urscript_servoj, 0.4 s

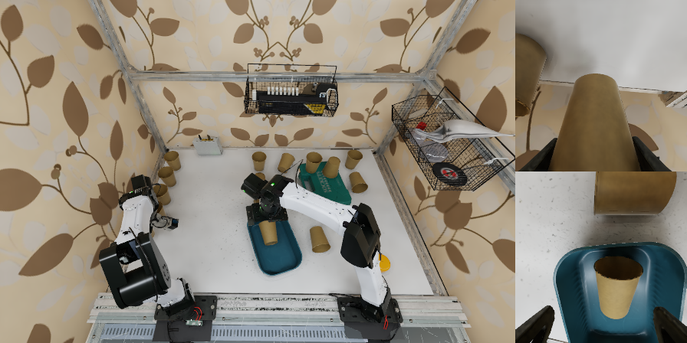R joints 54 120 109 -70 4 42, 273 43 116, 13 9 -99, 19 -98 -7, 93. L joints 24 83 60 -53 -26 111, 232 494 119, -1 49 -87, -99 -10 -5, 68. Camera -118 63 883, 63 1 -78, 1 -100 0
servoj([0.9388, 2.0915, 1.8958, -1.2187, 0.0626, 0.7402]) # right
rq_move(3) # right
servoj([0.4215, 1.4566, 1.0473, -0.9299, -0.4609, 1.9447]) # left
rq_move(71) # left

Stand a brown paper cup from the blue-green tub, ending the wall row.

servoj([0.9323, 2.1019, 1.8681, -1.2479, 0.0878, 0.7292]) # right
rq_move(0) # right
servoj([0.4266, 1.4731, 1.0384, -0.9425, -0.4810, 1.9639]) # left
rq_move(101) # left
